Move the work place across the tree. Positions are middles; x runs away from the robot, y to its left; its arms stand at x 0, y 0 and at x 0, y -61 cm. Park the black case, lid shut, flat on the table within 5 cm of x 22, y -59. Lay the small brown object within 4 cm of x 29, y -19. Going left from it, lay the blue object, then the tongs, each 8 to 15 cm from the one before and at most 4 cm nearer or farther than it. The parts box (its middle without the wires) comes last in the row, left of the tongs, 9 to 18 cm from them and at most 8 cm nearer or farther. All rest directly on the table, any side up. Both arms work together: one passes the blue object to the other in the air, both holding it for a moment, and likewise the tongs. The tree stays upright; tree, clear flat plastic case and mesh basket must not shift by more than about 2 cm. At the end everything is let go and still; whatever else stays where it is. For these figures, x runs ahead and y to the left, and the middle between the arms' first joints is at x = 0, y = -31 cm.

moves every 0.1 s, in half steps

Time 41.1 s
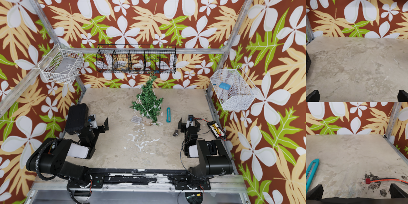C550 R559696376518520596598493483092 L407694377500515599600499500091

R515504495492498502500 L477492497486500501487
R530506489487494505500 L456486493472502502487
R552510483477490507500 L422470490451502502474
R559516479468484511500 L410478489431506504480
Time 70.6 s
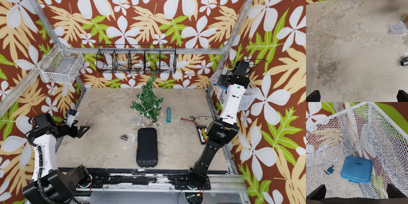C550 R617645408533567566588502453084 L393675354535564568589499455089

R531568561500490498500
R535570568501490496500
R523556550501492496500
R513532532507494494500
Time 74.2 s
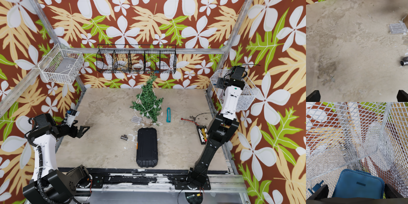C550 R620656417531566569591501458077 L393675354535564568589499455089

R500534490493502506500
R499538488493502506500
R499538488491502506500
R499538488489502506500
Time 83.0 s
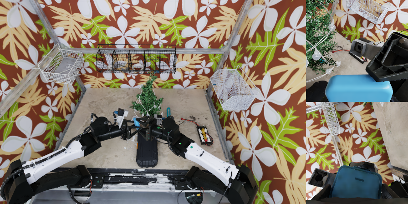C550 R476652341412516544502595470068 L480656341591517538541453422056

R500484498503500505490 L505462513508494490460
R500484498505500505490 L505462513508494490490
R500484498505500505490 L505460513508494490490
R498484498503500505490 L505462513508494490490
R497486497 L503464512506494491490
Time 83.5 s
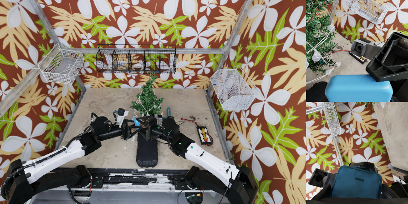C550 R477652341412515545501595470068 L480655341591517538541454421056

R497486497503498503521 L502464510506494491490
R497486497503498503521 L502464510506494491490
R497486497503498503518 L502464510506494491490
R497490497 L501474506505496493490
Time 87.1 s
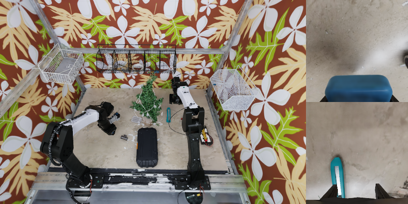C550 R540703413506597523599497490052 L424711360502600506580502440056

R450566484479502507500 L484514465485500505490
R456560493484502510500 L482514465485500505490
R475544489485504507500 L484514465485500505490
R491528486487504505500 L485514468485500505490
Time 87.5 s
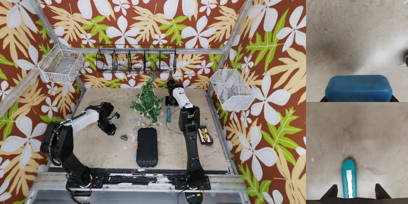C550 R534710413503598520600499491052 L423711360502600506580502440056

R497516486488504503500 L486512470487500505490
R499514486490504502500 L486512470487500505490
R500518482488504501500 L486512470487500505490
R499522478486504501500 L486512470487500505490
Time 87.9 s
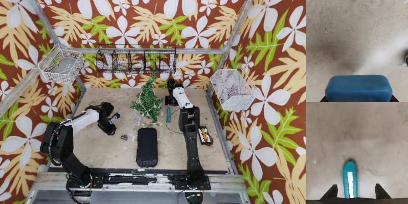C550 R534709414502598521600500490052 L423712359502600505580502440056

R499522478486502501500 L487512470487500505490
R499522478486502501500 L488510474487500505490
R501522477486502501500 L492506481490502502490
R501522477486502501500 L495504485494502501490
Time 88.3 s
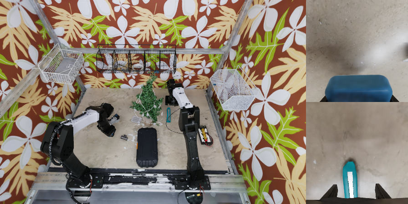C550 R534709414502598521599500490052 L422713357500600502580501440056

R501522477486502501500 L496502489
R501522477486502501500 L496502489
R501522477486502501500 L498500490
R502522479488502501500 L498500490
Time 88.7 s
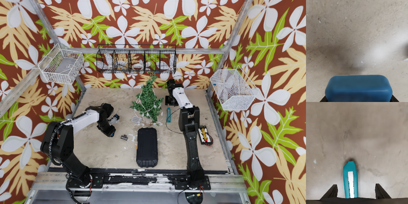C550 R534710414502598520599500490052 L422713357500600501580501440056

R503518483489502498500 L498500490
R501512487492502500500 L496500491
R502508489494502499500 L498500490
R502504491 L498500490
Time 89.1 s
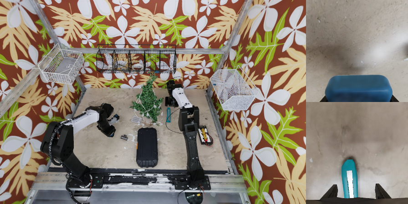C550 R534712413502598517599500489052 L422713357500600501580501440056

R503502493 L498500492
R501500494 L498500492
R501500494 L498498492
R503500493 L498498492
R501500494 L498498492
R501500494 L498498492
R503500495 L498498492
R501500496 L499498494
R501500496 L499498496
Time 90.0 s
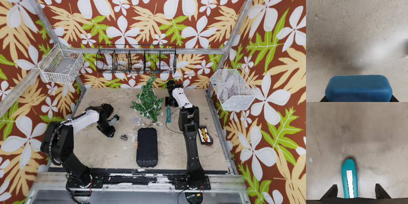C550 R534712413502599517599500489051 L422713356500600500580500440056

R501500496
R501500496
R501500496
R501500496
R492514493498492498500
R484528493498486498500
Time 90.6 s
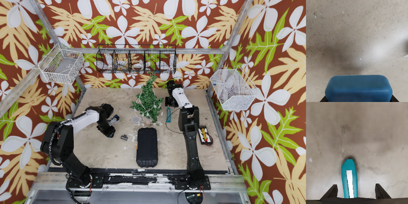C550 R534712412502599516599500489051 L421713356500600500580500440056

R476540491498480498500
R470544492500474500500
R475536497502478500500
R484530503504484501500
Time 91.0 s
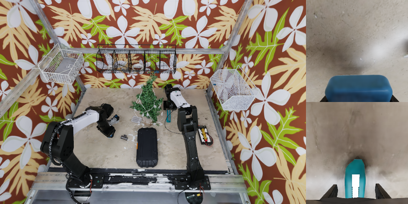C550 R530720410501599513600499497051 L421713356500600500580500440056

R492516510506490501500 L500500500
R495512507504494501500
R497508505504494499500 L500518500
R498512500 L500534502
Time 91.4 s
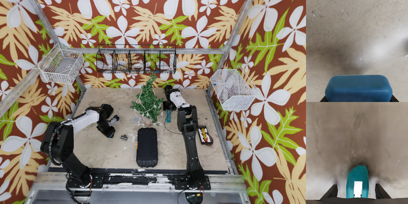C550 R530722411500599515600500499051 L421714355500600499580500440056

R500514498 L501540504
R499520496 L502538510
R498524498 L503534512
R500528498 L504530509
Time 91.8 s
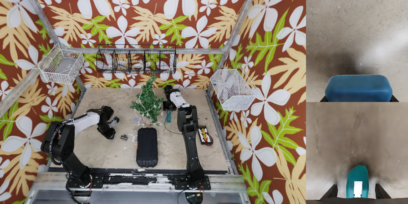C550 R530722411500599516600500499051 L421718355500600500580500440056

R500528498498496498460 L504524507500500500533
R500526498498496500460 L504518507498500500533
R497526495496496501469 L503516505498500500528
R494524493496494501471 L503516503
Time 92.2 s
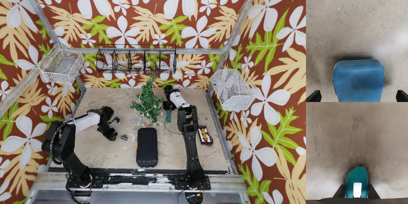C550 R530722411501599517600499499030 L421719355500600500580500440087

R496524493496494501471 L503514503
R496524493496496501471 L501514504
R496526493496496501490 L501514504
R505492493 L502480502
R513460493 L502446500
R545422480506496501490 L505396497503500495500
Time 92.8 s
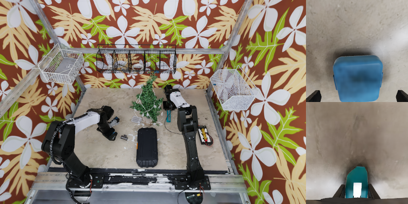C550 R530721411501599517600499500030 L421715355500600499580500440088

R575386470516494501490 L510358498510500490500
R591364438531498500490 L520356488523500475500
R587338430547500500490 L528372476529500463500
R562336417559498500490 L536394468535502454500
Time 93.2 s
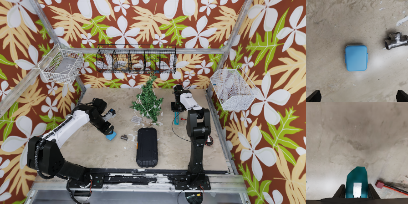C550 R544706397501597523600500497030 L423692355512598517580500441088

R544346417567498498490 L543406470538502447500
R528362412566498500490 L552418475537504441500
R526370411564498505490 L561418487535504435500
R511372410560496514490 L569422489528504431500
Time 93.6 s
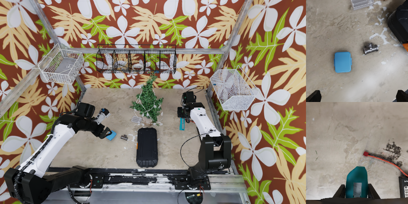C550 R548687378499587549600503497030 L428679348537587534579491439088

R498376402558492522490 L576424490523504426500
R468384396552482534490 L581428485514504421500
R448392388546476543490 L582428481509506418500
R426402391539468551490 L583426478505508417495
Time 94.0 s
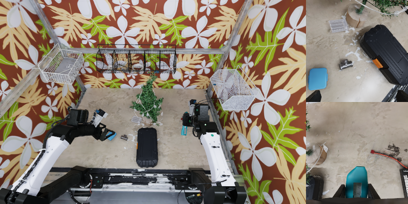C550 R546668360483569571598519505030 L437672343563567539572468438087

R411414388532464556490 L585426476500508414495
R395428402523458561490 L584426474498510413494
R384436414517456562490 L586424469493514411500
R374442437513452563490 L587420465493516411500
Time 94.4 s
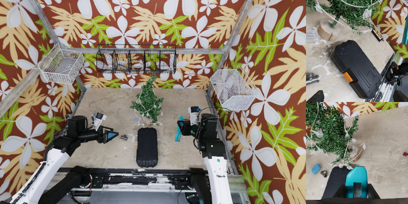C550 R532657345454550573587543526030 L447668337584540536554440441080

R365446451511448561490 L585412466493516409500
R359440473511446561490 L580408464495516409500
R359432489515448562490 L576398463495514407500
R356426504515448562490 L561394471501510416494
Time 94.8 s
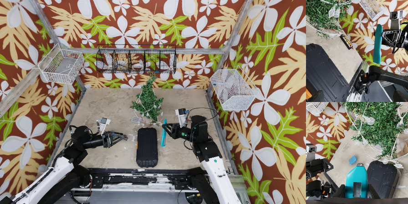C550 R509654339423534554560565546030 L460665329596510526523420445079

R355426512516450564490 L550396475502504422494
R358416514518450566490 L526406488506498441500
R359408512520450567490 L506414499509494457500
R384400504524456564490 L495426505512494471500
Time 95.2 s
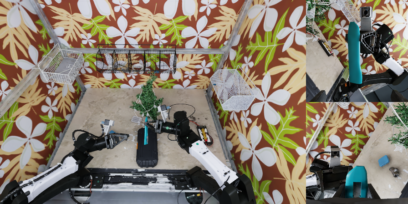C550 R485654343406515530529580552030 L466659327596490525505415448075

R407398495527462558490 L494446501512496479500
R452404486528476545490 L498462498509498486500
R482414481527488533490 L498470498508498488500
R501426484525496523490 L498472498508500490500
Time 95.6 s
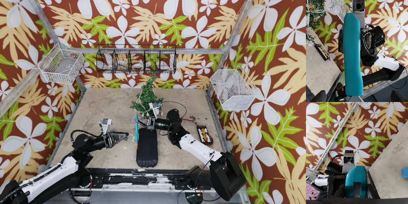C550 R475648344402497519509582557030 L465656327596486526502415447075

R505442485520498516490 L500474498508500490500
R505456487517498513490 L500474498508500490500
R503462487514498509490 L500476498507500492500
R503464487514498509490 L500478498507500492500
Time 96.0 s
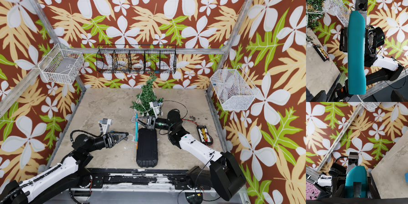C550 R475646344402494518506580559030 L465656327596486525502416446075

R504466489512500508490 L500480498507500492500
R504466489514500507490 L500480498507500492500
R504468489514500507490 L500480498507500492500
R504468489512500508490 L500480498507500492500
R504468489512500508490 L500480498507500492500
R504468489514500507490 L500482498505500493500
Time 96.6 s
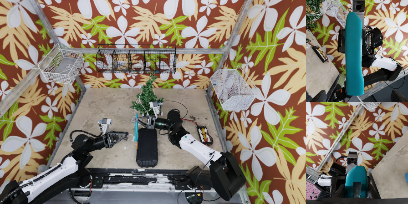C550 R475646344402494518506580559030 L465654327595484525500417445075

R504468489514498507490 L500484498505500495500
R504468489514498507490 L500490500
R504468489514500507490 L500494500
R504468491514500507490 L502496500
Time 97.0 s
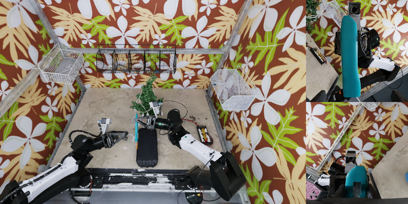C550 R475646343402494518506580559030 L465653327595482525499417444075

R504468491514500507490
R504468491514500507490
R504468491514500507490
R504466491514500507490 L529492510498500498500
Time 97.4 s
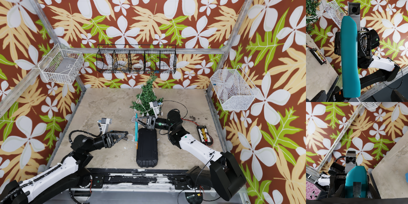C550 R475645343402494518505580559030 L465653327595481525499417444075

R504470491512500508490 L558488520495500497500
R504470491512500508490 L580480530495500495500
R504472491512500508490 L581460536500496490500
R504474491509500506490 L555452529505492487500
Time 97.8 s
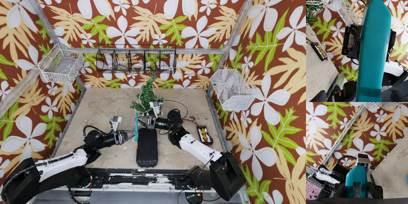C550 R475644343402493517505579561030 L478657331596487524501413451075

R504476491509500506490 L530444518511492485500
R504478491507500505490 L510454510510494488500
R504478491507500505490 L504466507508496490500
R504478491507500505490 L503474503507498494460
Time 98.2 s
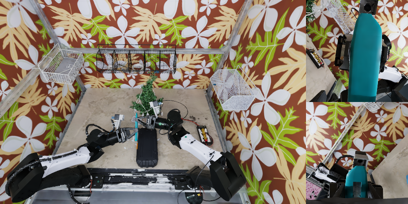C550 R475644343402492517505579561030 L480653333595482527499414449065

R504478491507500505490 L504478501505500495460
R504478491507500505490 L504480499505500497460
R502478491507500505490 L504482501503500497464
R502480491507500505490 L505488503502500500468
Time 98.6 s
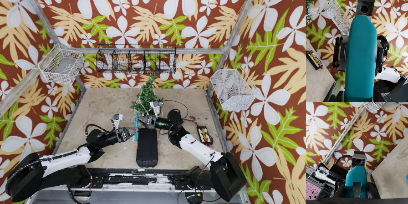C550 R476644343402492518505579561030 L480652332595481526497415448032

R503482493507500505490 L505488503502500500469
R503482493507498505490 L503490503502500500469
R500482492507498505490 L503490503
R501482494507498505490 L505490503
R501482494507500505490 L504490501
R501482494507500505490 L504490501
R501482494507500505536 L504490501
R501482494507498505536 L504490501
R501484494507498505529 L505490503
